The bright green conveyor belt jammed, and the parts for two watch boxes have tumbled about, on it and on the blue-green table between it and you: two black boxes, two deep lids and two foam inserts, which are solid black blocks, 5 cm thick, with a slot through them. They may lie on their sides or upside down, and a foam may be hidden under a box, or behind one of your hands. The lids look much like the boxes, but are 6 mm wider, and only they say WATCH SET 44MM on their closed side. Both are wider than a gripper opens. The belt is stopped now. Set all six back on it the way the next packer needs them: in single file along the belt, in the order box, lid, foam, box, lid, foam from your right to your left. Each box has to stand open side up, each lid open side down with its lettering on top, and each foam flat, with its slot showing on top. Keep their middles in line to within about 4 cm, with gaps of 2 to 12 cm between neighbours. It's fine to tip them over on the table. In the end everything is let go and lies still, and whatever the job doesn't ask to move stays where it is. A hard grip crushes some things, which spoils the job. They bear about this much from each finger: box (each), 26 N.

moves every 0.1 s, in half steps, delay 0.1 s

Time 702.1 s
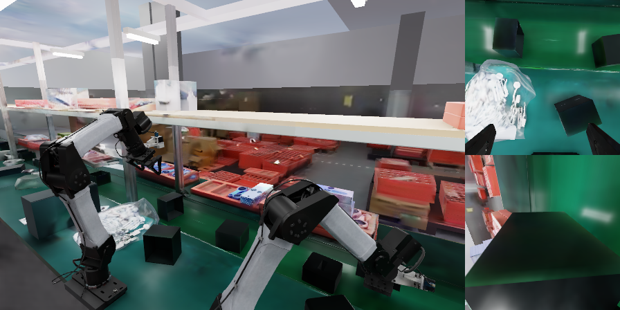C514 R613629405544559568465581453077 L420571473523589540586501448095

R508532502
R508528502
R508528502
R507530503
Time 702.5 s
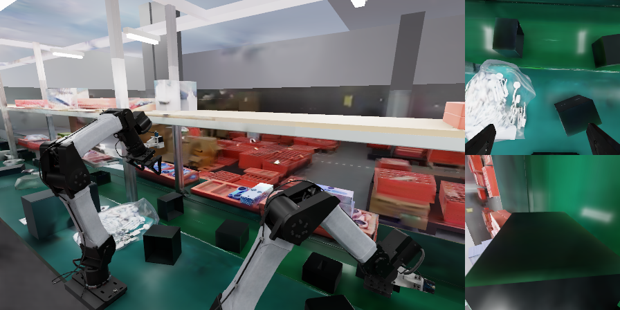C514 R613629405545558568465581453077 L420571473523589540586501448095

R505526501
R504514502
R507500503
R505494501
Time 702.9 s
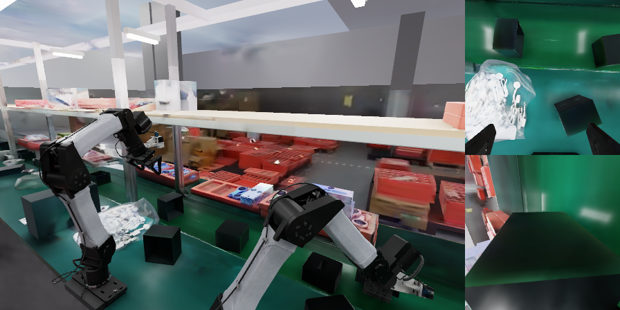C514 R614633405545558568465581453077 L420571473523589540586501448095

R501496502
hold
hold
hold
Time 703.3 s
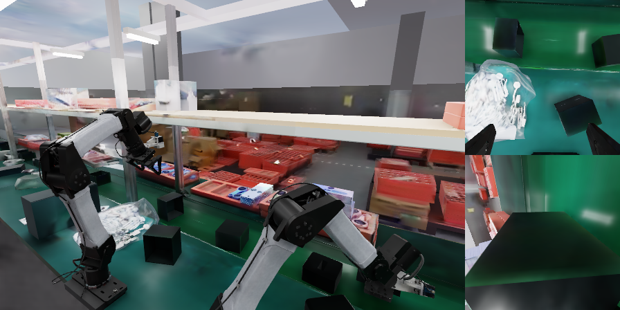C514 R614632405546557568466582454077 L420571473523589540586501448095

R494506494500500500518
R490510487500500500518
R486516480501500502512
R484514477
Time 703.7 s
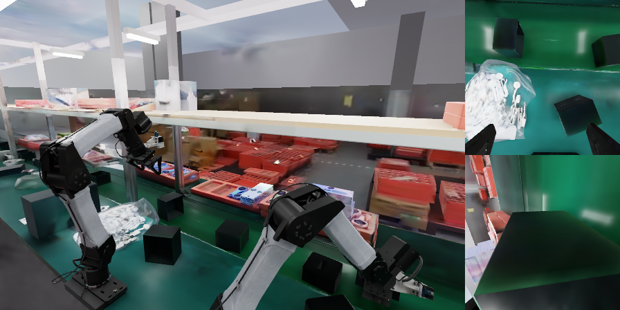C514 R613635405545558568465581453094 L420571473523589540586501448095

R486514476
R485516472
R486510469
R484502470
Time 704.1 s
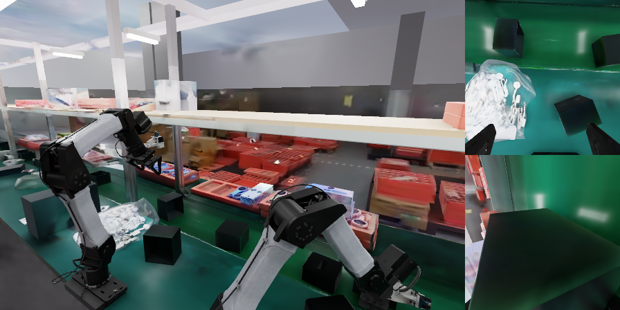C514 R610640401545559567463581453094 L420571473523589540586501448095

R485490472501496495500
R479484468
R474476460
R469470456
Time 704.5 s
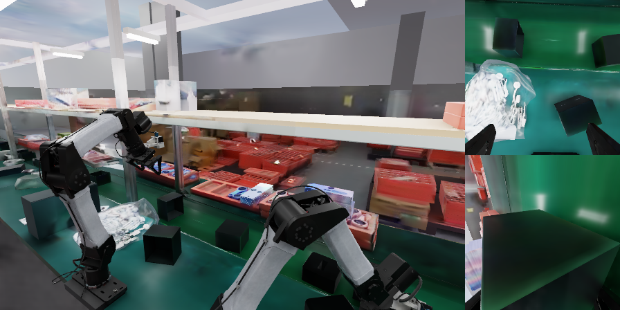C514 R608640397545558568466582454095 L420571473523589540586501448095

R461458446
R455450441
R453434453497492499500
R456422470494486501500
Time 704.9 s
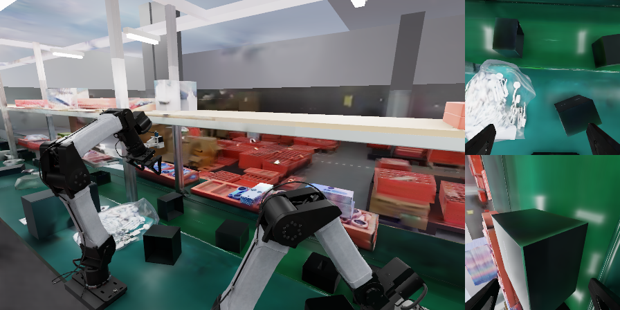C514 R603635388547558567465581453095 L420571473523589540586501448095

R457414495489480502500
R460410507487476505500
R460408515482474506500
R456412517481474507500
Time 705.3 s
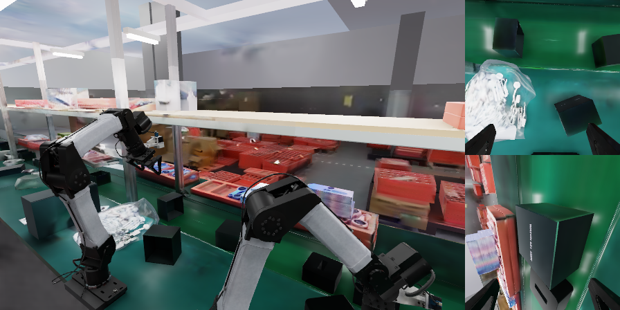C514 R601621387543561566471579446095 L420571473523589540586501448095

R441428526479472508500
R431440529477472509500
R423456532477474509500
R422460533476474507500
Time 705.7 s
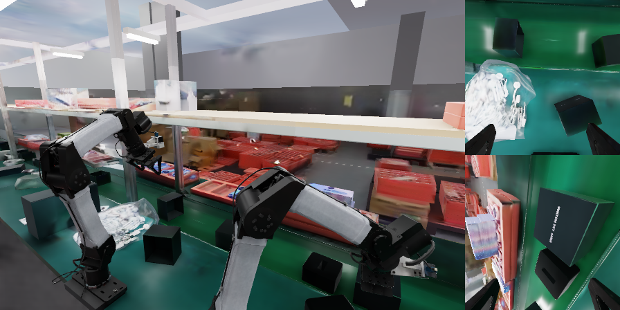C514 R596612392533567566479573436095 L420571473523589540586501448095

R416470539476474503500
R415476541475474501500
R413480542476476498500
R413486542476476498500
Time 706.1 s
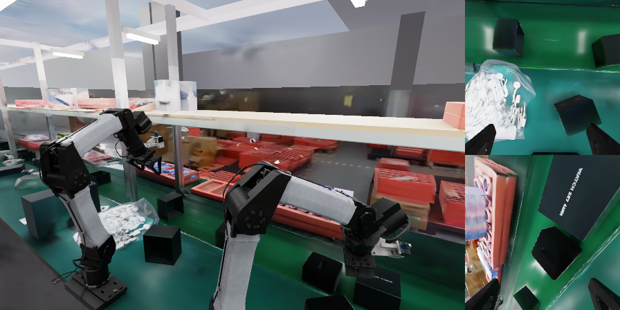C514 R584609401524574562489566426095 L420571473523589540586501448095

R414490540475478497500
R413496538476478498500
R412498536476478498500
R416498534476478498500
